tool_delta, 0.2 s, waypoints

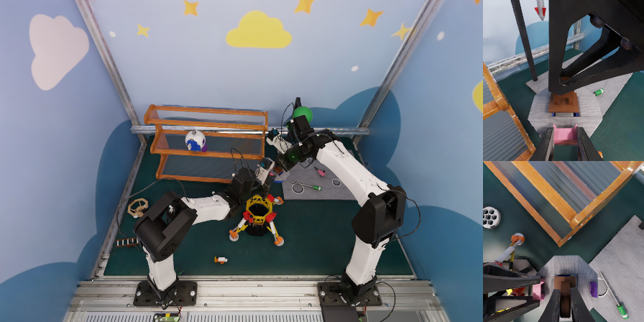R 157 663 543, -35 87 35, 72 1 69, 10. L 128 700 508, 69 26 67, 70 -1 -71, 24. Camera 882, 2 77 64, 100 -2 0

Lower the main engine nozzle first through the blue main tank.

R494502511500499500490 L502500500500501500486
